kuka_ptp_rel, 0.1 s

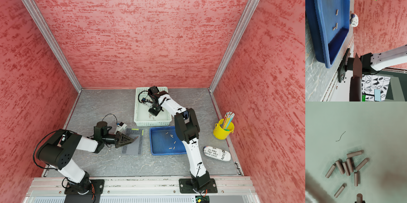R joints 27 131 112 -55 -1 -31, 456 -76 57, 24 13 -96, 83 -54 13, 4. L joints -18 95 22 46 73 -65, 217 65 103, -6 -99 -14, 2 -14 99, 10. Camera -133 -58 888, 64 -1 -77, -1 -100 0

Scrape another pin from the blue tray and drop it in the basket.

R: PTP_REL {A1 -0.17, A2 0.55, A3 0.46, A4 0.05, A5 0.09, A6 -0.36}
R: GRIP(24.0)
L: GRIP(0.0)
